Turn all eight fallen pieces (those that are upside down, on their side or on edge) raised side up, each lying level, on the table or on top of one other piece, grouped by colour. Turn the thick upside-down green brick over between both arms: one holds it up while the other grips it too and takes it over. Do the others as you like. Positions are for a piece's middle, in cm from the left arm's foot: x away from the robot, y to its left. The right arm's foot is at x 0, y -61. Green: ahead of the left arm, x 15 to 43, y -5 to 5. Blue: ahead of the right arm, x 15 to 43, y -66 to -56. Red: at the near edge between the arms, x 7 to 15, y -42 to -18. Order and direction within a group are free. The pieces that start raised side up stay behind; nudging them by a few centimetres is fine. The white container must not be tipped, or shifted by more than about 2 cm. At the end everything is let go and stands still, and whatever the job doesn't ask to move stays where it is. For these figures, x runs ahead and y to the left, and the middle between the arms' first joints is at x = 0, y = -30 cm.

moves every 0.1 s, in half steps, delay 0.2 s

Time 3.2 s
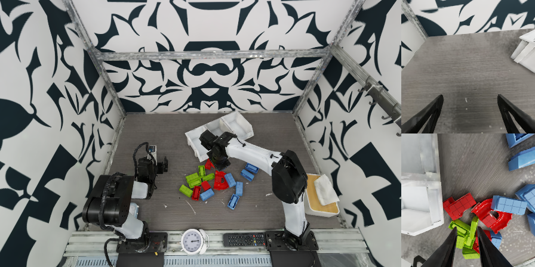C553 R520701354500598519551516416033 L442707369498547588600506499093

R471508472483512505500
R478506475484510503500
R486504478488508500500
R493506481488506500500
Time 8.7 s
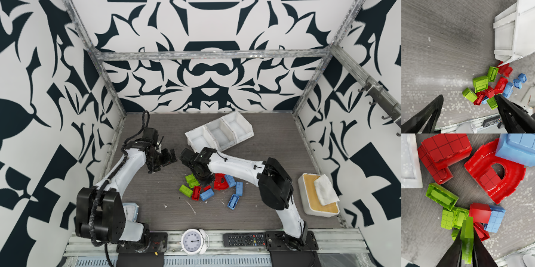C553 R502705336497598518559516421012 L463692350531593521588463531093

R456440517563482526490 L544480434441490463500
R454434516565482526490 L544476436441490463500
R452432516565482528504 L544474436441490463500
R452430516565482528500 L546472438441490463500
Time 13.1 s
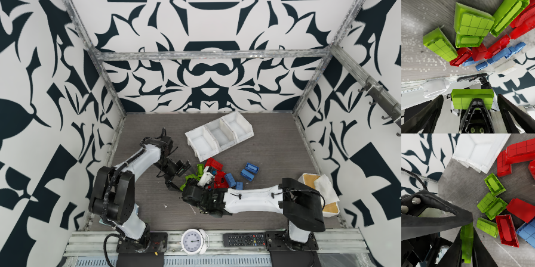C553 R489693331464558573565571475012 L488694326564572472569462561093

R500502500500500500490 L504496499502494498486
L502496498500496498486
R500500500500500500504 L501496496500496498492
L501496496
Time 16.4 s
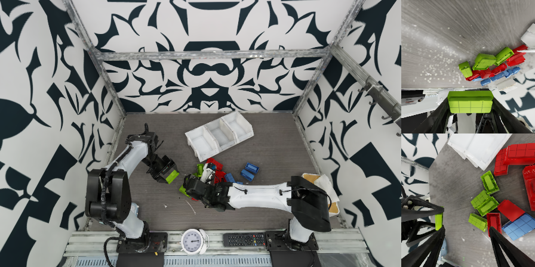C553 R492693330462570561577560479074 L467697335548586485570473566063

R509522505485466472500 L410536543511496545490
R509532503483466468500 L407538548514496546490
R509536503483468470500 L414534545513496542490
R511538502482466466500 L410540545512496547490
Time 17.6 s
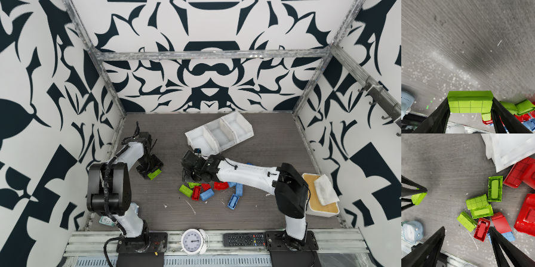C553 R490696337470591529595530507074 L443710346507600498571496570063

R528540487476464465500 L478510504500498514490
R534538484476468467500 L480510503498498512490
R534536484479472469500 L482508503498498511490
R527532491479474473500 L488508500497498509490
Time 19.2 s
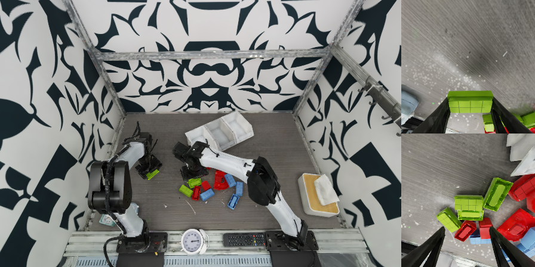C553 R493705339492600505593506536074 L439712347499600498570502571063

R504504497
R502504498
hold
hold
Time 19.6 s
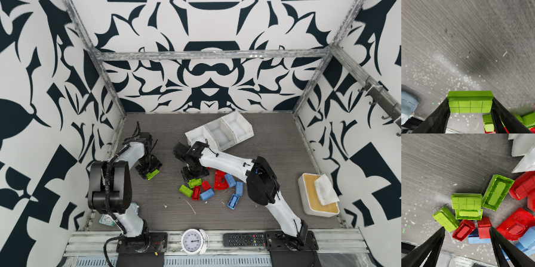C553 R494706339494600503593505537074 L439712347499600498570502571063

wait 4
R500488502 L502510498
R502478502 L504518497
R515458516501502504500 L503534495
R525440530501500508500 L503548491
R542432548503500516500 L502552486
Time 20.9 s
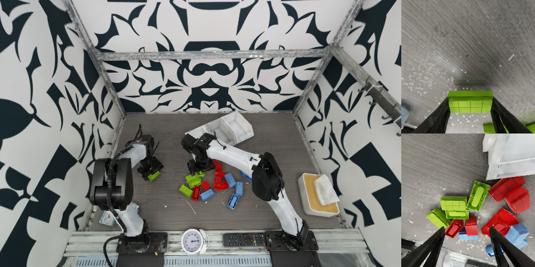C553 R502701347491600502594508534074 L440718347499600499571501571063

R539440554508494537500 L500524486
R536438559511492541500 L500520486
R534438559511492543500 L499518484
R532434558511492545500 L499514484
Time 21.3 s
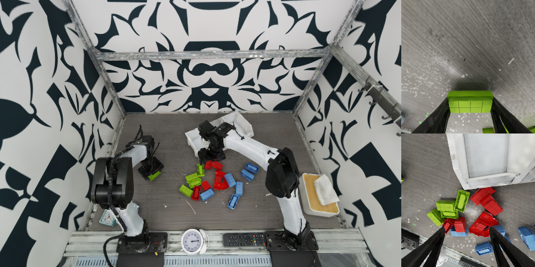C553 R512695356479598503593519532074 L440719348499600500571500571063

R530432560513492544500 L499514482496500499528
R532434558513490544500 L499514482496500499528
R532434556513490544500 L499514482496500499518
R532434556513490542500 L500502478
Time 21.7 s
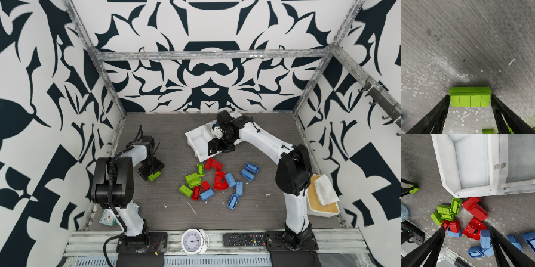C553 R521691366463593505589534531074 L440720348499600501571500571080

R534432555515490540500 L503486479
R517436542514490534500 L503482483
R506438536515490528500 L516468465502508500500
R499448529512490522500 L532456448506514499500
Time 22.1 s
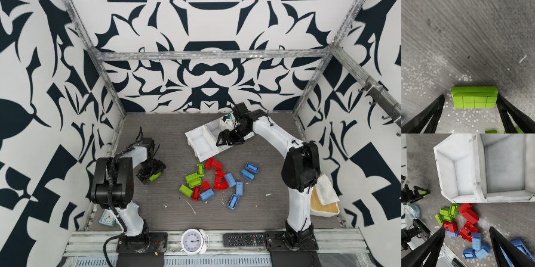C553 R530687376449586507583546531074 L440721346500600499571501571089

R493462517509490519500 L530458450506514499500
R491476510504492513500 L544460458506518499500
R492486503502494510500 L557468466506522499500
R492486501503496508500 L573468462506528501500
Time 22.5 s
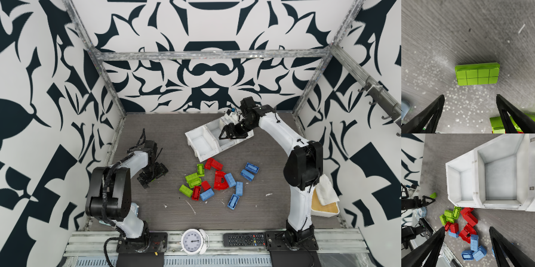C553 R532681380442581510578551535074 L444716340500600501575499566089

R490482502503496508500 L552472471506520501500
R490482502503496508500 L550474482508518501500
R492482503505496507500 L559478486508518501500
R494486503503498506500 L575476486510524500500
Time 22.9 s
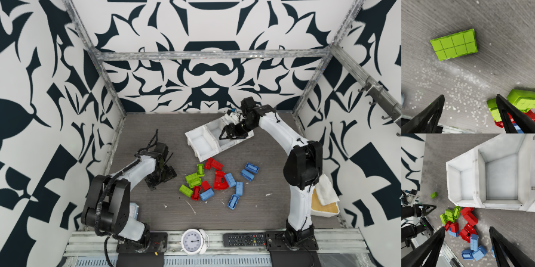C553 R532681380441581508577553536074 L455712335501600504584497554089

R496492503 L555478491510518500500
R499492504 L553474503512516500500
R501494504 L559472513514518502500
R501496504 L578466517516526501500
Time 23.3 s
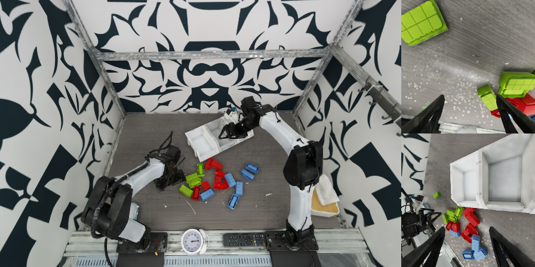C553 R531680380439579508575554537074 L466711332503600505591496542089

L562470520514520500500
L560476522514518502500
L564480522514520502500
L583476525516526501500
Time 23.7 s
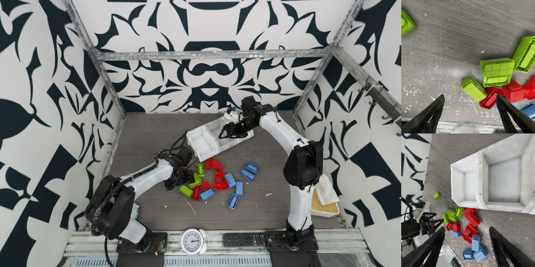C553 R531680380439579508575554537074 L477709332504599509595493529089

L565476526516520499500
L566476530516520497500
L570476531518522499500
L587476534518528499500
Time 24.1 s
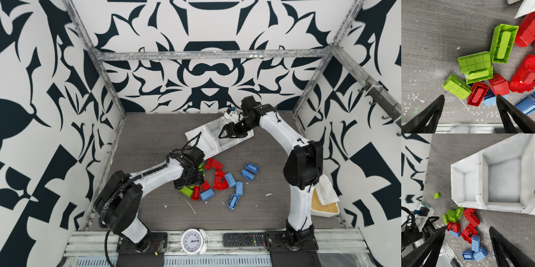C553 R531679380439579509575554537074 L488708333505599512598493517089

L572478529516524499500
L568476531518524497500
L572476531518528499500
L590474532520534499500
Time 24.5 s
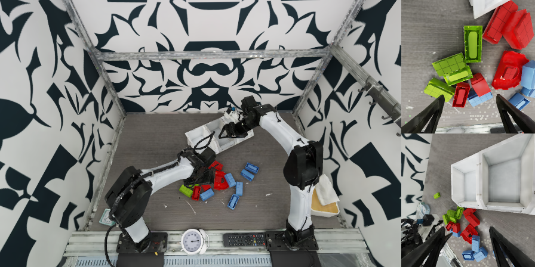C553 R531679380439579509575554537074 L499707335507599515600492505089

L574476528518528497500
L572476529518526497500
L574476530518528499500
L593474533520532499500
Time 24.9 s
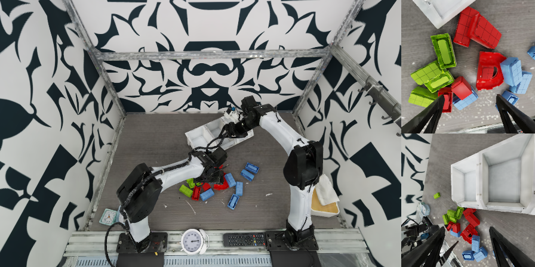C553 R531679380439579509575554537074 L510705336510598518599491491089

L573478524516528499500
L569480523516528499500
L571478527516530499500
L590476530518534499500
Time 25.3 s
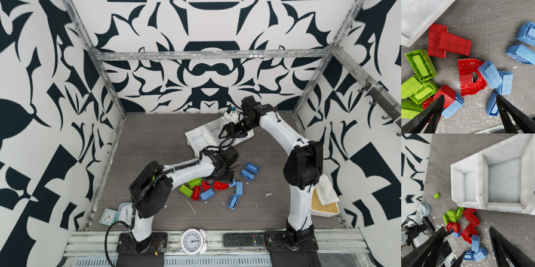C553 R531679380439579509575554537074 L522705339514597521597491477089

L571478523516528499500
L570480521516528499500
L572480520516530499500
L587480526518534499500
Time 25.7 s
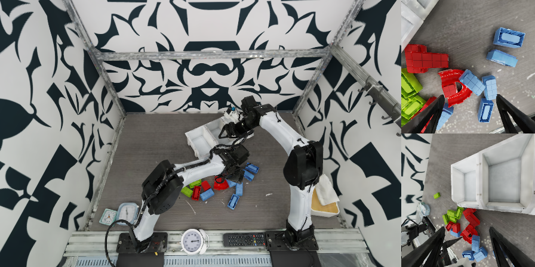C553 R531679380439579509575554537074 L534704341518596522593491464089

L570482519516528499500
L560484516516526499500
L551484516516524499500
L554482519516524499500
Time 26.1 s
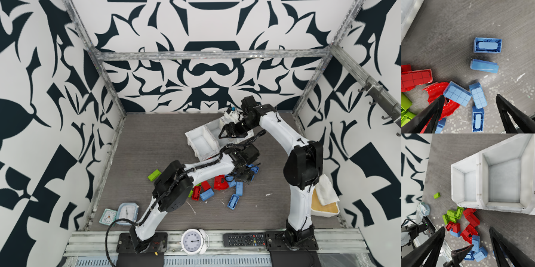C553 R531679380439579509575554537074 L545704343521595524587492451089

L552484518514522498500
L543484513514518498500
L535484513512516498500
L528486512512514498500
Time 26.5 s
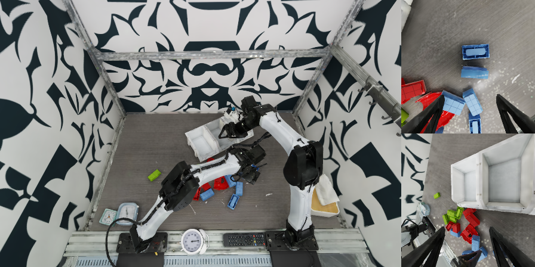C553 R531679380439579509575554537074 L552704344524594525582494443089

L529488513512512498500
L526492512512512496500
L529492513512510496500
L531490513512510496500
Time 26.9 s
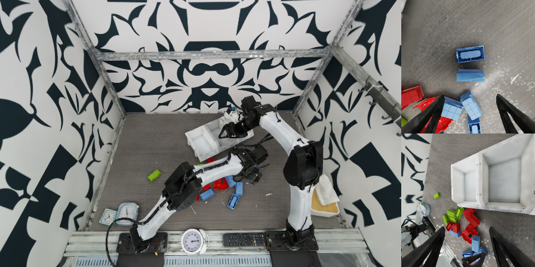C553 R531679380439579509575554537074 L555705344524594524579496439089

L529486515511508494500
L525482516511506494500
L521478515511504492500
L521476515511504492500
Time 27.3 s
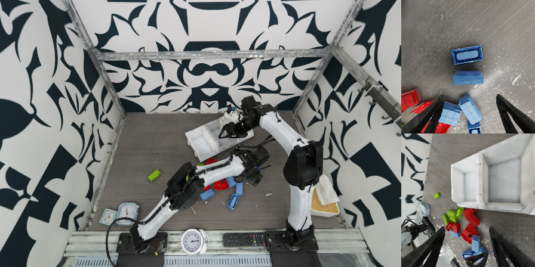C553 R531679380439579509575554537074 L556707344524594524577497436089

L521476515511504492500
L519476515511504492500
L519478515509504492500
L514480512507502495500
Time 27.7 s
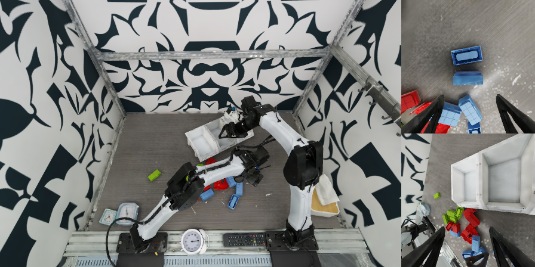C553 R531679380439579509575554537074 L557707344524594525576497436089

L510486509505500495500
L505494503
hold
L497502496
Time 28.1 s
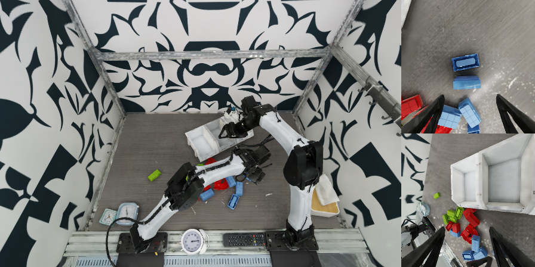C553 R531679381439579509575554537074 L559705346528592528576497435089

L498502498
L496502499
L496502499
L496502499
L496502499
L496502499
L496502499
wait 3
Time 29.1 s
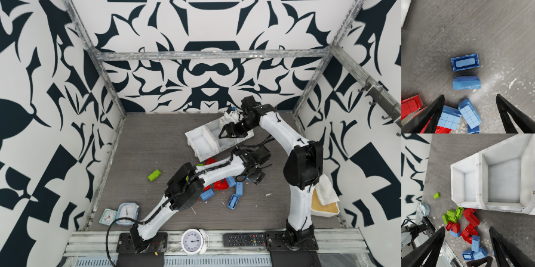C553 R531679381439579509575554537074 L559705346527592528576497435089

hold
L499508504500498502500
L497522507501498504500
L500542510501496506500
L500562514501494508500
L503576516502494510500
L502582514500494510500
L502566512499496508500
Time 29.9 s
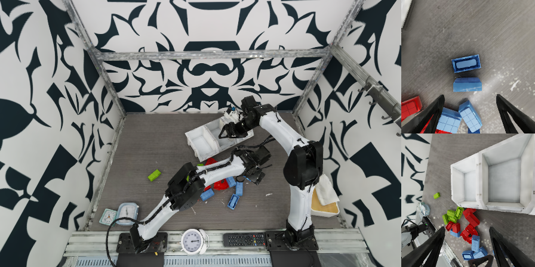C553 R531679381439579509575554537074 L559707347526592529576499435089

L504546510
L504526510
L504520510
L501520508500496502488
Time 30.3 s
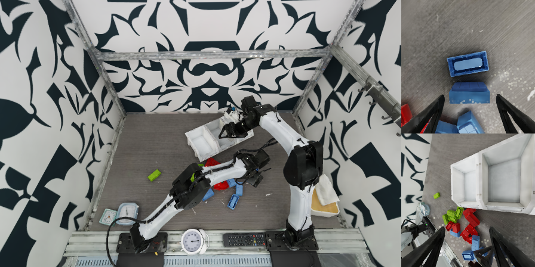C553 R531679381439579509575554537074 L559715347523593529577501436089

L501520506500496502488
L499520506500496502493
L499522506
L499520504
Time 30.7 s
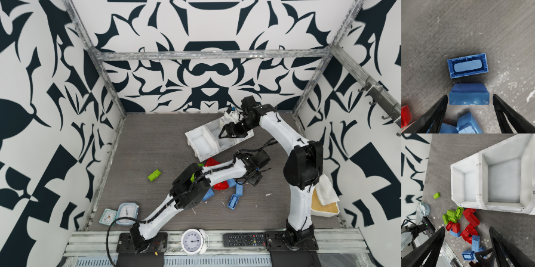C553 R531679381439579509575554537074 L560715348523593530577501436077

L498514502
L500504502500500502477
L502496502500500500477
L502494502500500500488
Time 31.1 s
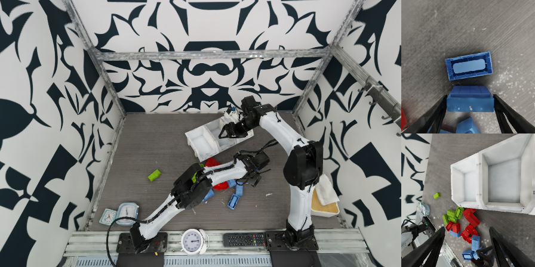C553 R531679381439579509575554537074 L559719348522593530578502437072

L502494502500500500492
L500496500500500500492
L498498498500500500492
hold
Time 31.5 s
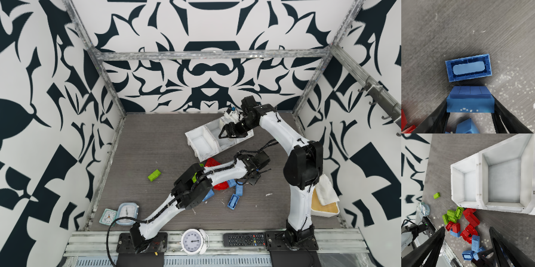C553 R531679381439579509575554537074 L560718348522593530578502437063

L496500499
R511500494 L495490497
R523498490500498502500 L493480495
R539496489499496504500 L489460494504504497490
R553498489497492507500 L485438494509506492490
R555502491494488511500 L478420500520512485490
